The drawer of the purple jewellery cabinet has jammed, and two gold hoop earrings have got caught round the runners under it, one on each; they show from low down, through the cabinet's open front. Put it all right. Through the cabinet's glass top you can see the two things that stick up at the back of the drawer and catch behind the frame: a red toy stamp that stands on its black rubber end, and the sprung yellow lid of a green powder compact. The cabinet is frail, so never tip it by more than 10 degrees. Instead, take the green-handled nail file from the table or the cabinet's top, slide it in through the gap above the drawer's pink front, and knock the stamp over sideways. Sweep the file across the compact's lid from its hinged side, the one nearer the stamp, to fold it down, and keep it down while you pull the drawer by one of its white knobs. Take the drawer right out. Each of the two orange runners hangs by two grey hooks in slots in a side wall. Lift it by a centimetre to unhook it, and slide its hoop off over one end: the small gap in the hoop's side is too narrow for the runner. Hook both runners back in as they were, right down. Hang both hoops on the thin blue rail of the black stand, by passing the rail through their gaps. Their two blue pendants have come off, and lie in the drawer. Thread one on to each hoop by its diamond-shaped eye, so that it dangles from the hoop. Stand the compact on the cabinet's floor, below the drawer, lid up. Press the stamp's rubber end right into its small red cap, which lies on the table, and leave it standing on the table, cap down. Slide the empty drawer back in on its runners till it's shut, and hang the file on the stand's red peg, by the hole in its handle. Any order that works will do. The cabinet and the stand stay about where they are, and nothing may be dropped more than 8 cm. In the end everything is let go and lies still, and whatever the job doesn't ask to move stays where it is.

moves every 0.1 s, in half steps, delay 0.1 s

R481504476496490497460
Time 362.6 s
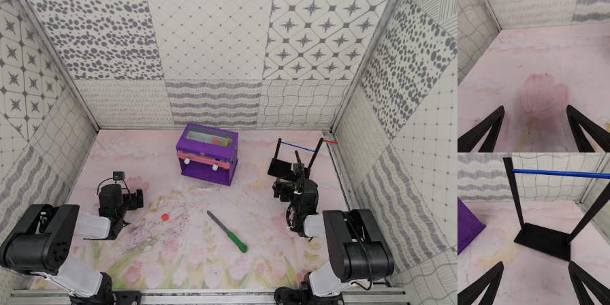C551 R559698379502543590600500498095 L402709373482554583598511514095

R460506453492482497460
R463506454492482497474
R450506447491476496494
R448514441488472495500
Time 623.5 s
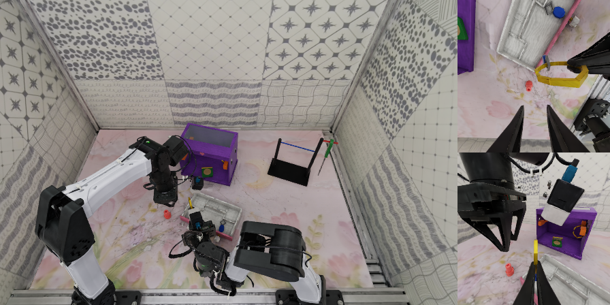C551 R471685342466499594594503534004 L453685349504600498512498401035

L495496494
L495496494
L495496494
L495496494
L495494496
L495494496
L496494497
L496496497
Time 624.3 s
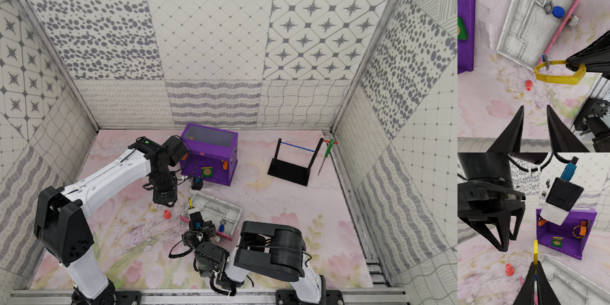C551 R471685342466499594594503534004 L453685349504600498512498401035

L496498497
L496498497
hold
hold
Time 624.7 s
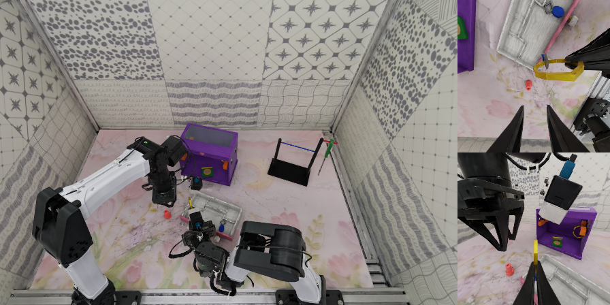C551 R471685342466499594594503534004 L453684349504600498512498401035

hold
R525490510 L506500504500490491514
R552480518 L514500506497480481514
R556478521 L516500510496478479509
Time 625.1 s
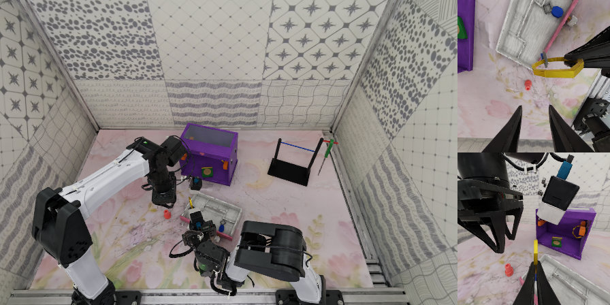C551 R472684342467500594594503533004 L453684348505600497513497401045

R558474522499496498496 L520500512497476477500
R556480521498492496496 L524502512497476477500
R565484521497490495496 L527502513496474475500
R547490517497490495496 L524498512499478480500
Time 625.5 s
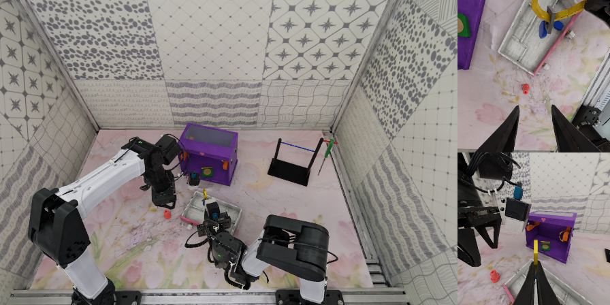C551 R484678347469499595595504531004 L454685349515599496523492403049

R544494516495490496496 L525498514499476480500
R549498518495488494496 L525498514498476479500
R562496520495488494496 L526498516496472475500
R548498516497490495496 L522498516498478479500
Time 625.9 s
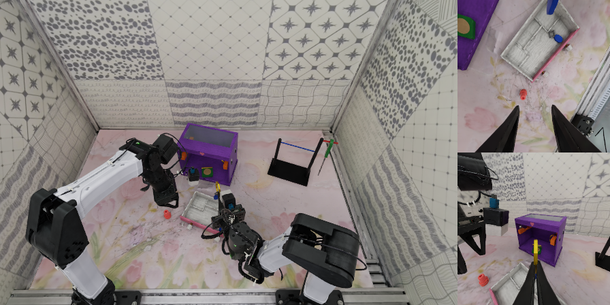C551 R495674352469499595595504531004 L456685350524597496533488406049

R542502512496488493496 L524496517498478479500
R543510514494486492496 L526496516500476478500
R562508520493488490496 L527496518498474474500
R546504515495488494496 L522496516500478478500
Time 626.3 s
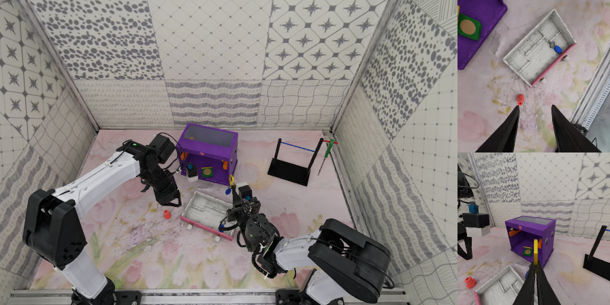C551 R507671356469500595595503531004 L458686350533594497541482410049

R539510511495486494496 L524494521500478478500
R541520515491484491496 L526496520499476476500
R557520520491486491496 L529496521498474474500
R540514513493486495496 L523494520500478478500
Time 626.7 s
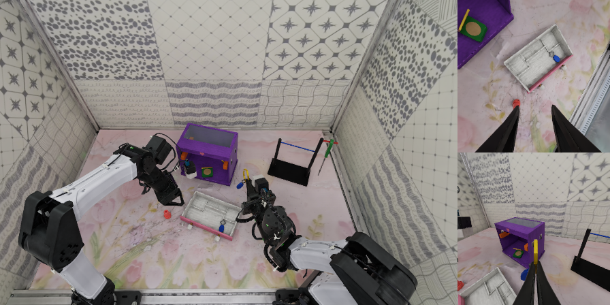C551 R518669361470500595595503530004 L460686351542591499548476416049

R534516510493482495496 L527492522500478478500
R538522512492482493496 L527490522501476475500
R556522518492484493496 L528492524500474473500
R537516511495484494496 L523492522500478478500
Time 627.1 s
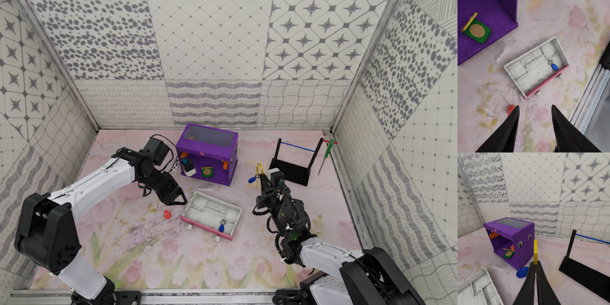C551 R530669365470502595595502530004 L462687352550587501555470422049

R531518509495482496496 L526490525502478477500
R533516512495480496496 L527488527501476475500
R554514522495484496496 L526490525500474473500
R536512518497484495496 L524488526502478477500
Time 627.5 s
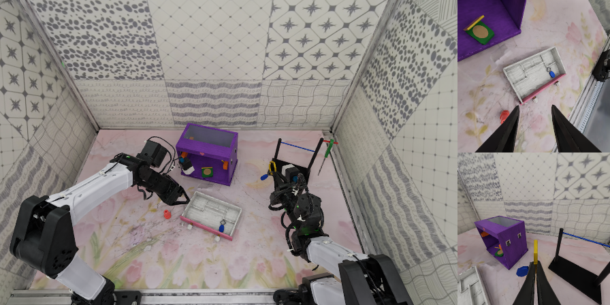C551 R541670369470504595595503530004 L464687353557582505560463429049

R528508520500480496496 L525486528502478477500
R534504523502480495496 L528486528503476474500
R554502531502484495496 L528488528502474472500
R539492523506486495496 L523486527502478477500
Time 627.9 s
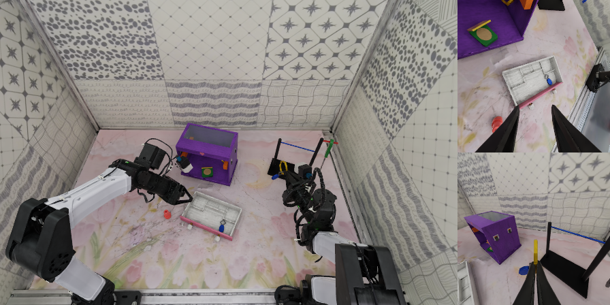C551 R551674372468509594595504531004 L466688354563577510564456436049

R531492527509484495496 L524482530503476476500
R534500532508482494496 L525480532504474473500
R548506541506484495496 L526484529503472471500
R527500558506488495496 L532482533501468466500
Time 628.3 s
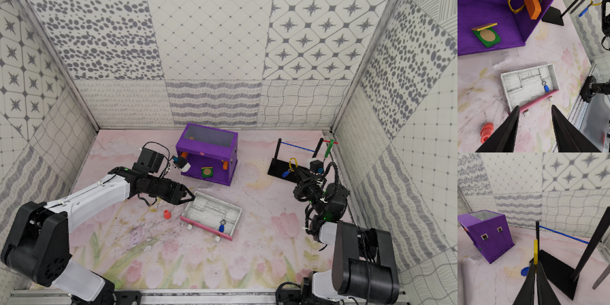C551 R561676377467510594594504533004 L468688355568572516566449445049

R492496569508486494496 L538480539501464462500
R467494573508488494496 L541476540501460457500
R460500572507490496496 L542472544504458455500
R469502558505496497496 L545466544505458453500
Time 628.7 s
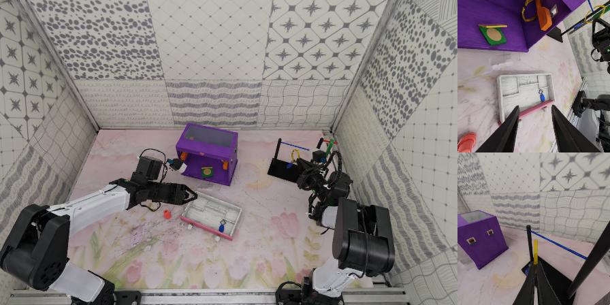C551 R562676388462509592593503537004 L470691357573563525567437461049

R480502548 L542462548506456454500
R490500530 L538458553506452454500
R496500518 L536460553506452454500
R499502512 L534464554506450454500
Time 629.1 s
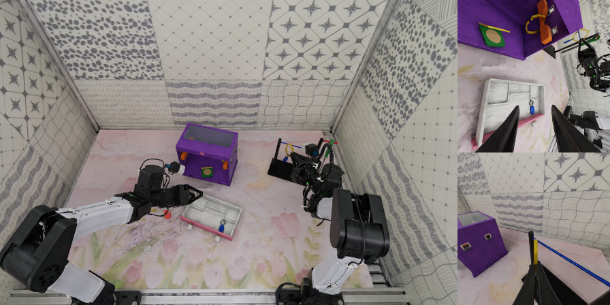C551 R559676394461508592592502539004 L475691359577551538561425476049

R498504510 L532470553503450453500
R498504510 L530474550502450454500
R496502509 L527472549503448453500
R496502509 L525468550502448452500
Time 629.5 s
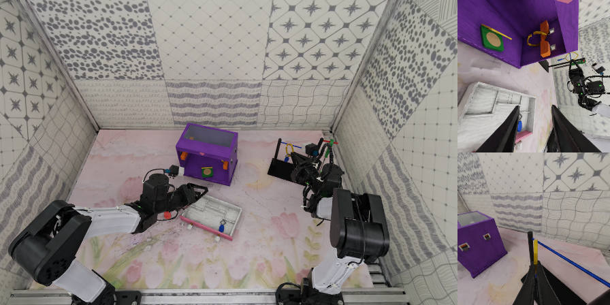C551 R559677394462509592592502538004 L480691362576539551551415490049

R497502508 L523468549502446452500
R496502509 L519468546502446452500
R496502509 L517468543502446452500
R496502509 L514472540501446450500
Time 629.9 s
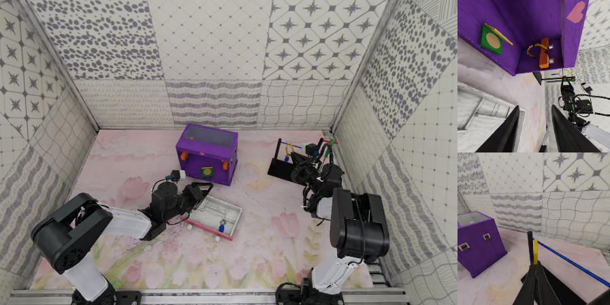C551 R559677394462509592592502538004 L484691365569529566537407502049

R496502509 L512472541501446450500
R496502509 L514472549503446449500
R496502506 L519468555509450451500
R497498504 L515464551510460459500
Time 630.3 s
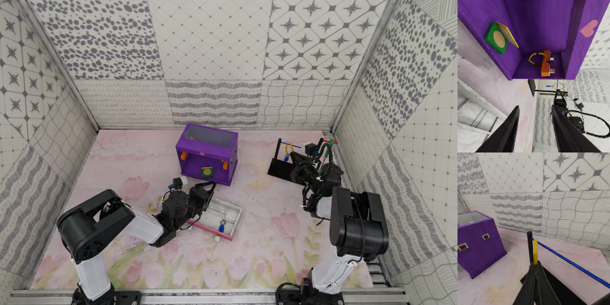C551 R559677395462508592592502538004 L488693369558521579520403512049

L507470546512470467500
L504474538514480475500
L509480536515486481500
L510486529512490485500
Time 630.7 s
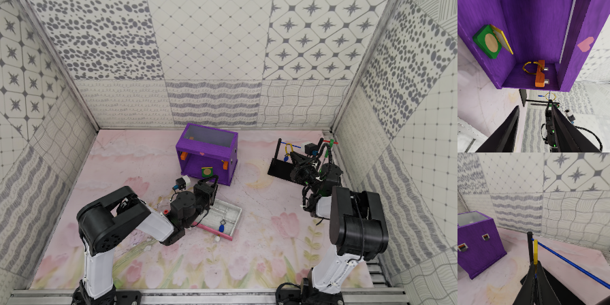C551 R559677395462508592592502538004 L490692374550513585508401511049

L511484526513492486500
L511486526513494486500
L509488527512494489500
L506490524511494490500
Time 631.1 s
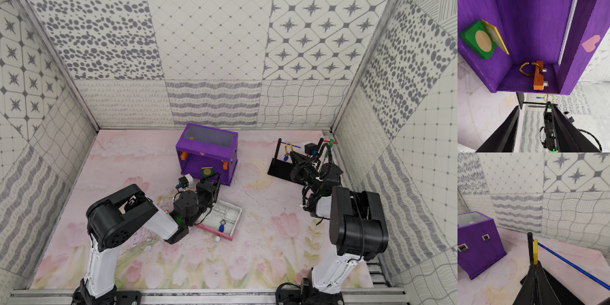C551 R559677395462508592592502538004 L492692377550509586505400508049

L503488519512494492500
L502488513510494493500
L503490510508494494500
L503490510508494494500
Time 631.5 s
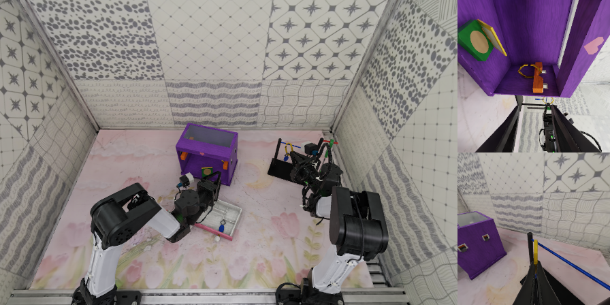C551 R559677395462508592592502538004 L492691378549507587504400506049

L503490510508496494500
L503490510508496494500
L502492508508496494500
L500492509508494494500
L502492508508496494500
L502494508506496495500
L502494508506496495500
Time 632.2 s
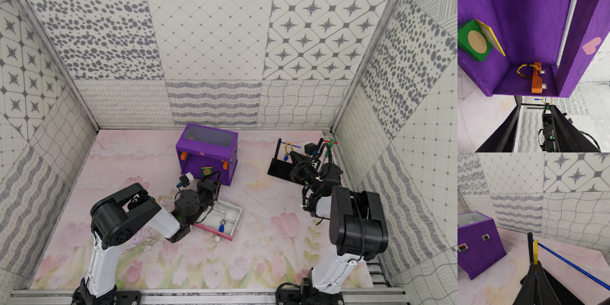C551 R559677395462508592592501538004 L492691378549507587503400506049

L502494508506496495500
L502494508506496495500
L502494508506496495500
L502494508506496495500
L502496508504496495500
L499494507505496497500
L499492503
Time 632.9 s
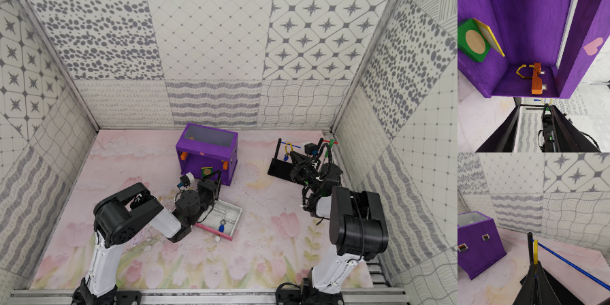C551 R559677395462508592592501538004 L493691379549505587502400504049

L499494503
hold
hold
hold
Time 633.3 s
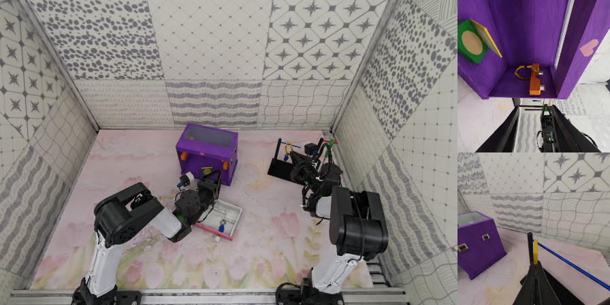C551 R559677395462508592592501538004 L493690379548503588501400503049

hold
R506500504499504498496
R513502504499508498496
R519502506499512498496
R522504507499514498496
